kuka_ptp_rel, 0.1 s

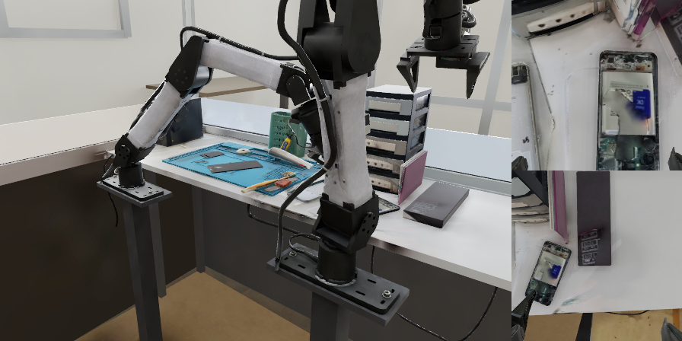R joints -13 78 99 -85 -5 -11, 273 -354 296, 44 0 -90, -1 -100 0, 92. L joints -69 133 117 -48 -25 -44, 264 -179 93, 54 -22 -81, -34 -94 3, 92. Camera -494 -560 380, 71 62 -33, 65 -76 0

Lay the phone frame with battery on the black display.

L: PTP_REL {A1 -0.12, A2 1.35, A3 1.22, A4 0.37, A5 0.04, A6 0.32}
